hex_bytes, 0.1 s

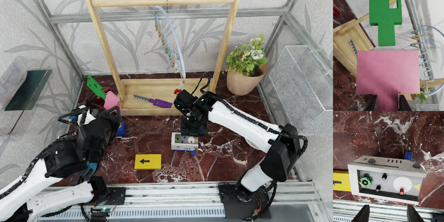R 76 703 354, -14 99 5, 99 14 -1, 43. L -195 526 358, 10 29 95, 44 -87 22, 24. Camera 867, -2 83 56, 100 3 0

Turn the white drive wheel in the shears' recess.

8028028077DE81480087782D802805812826811FFF
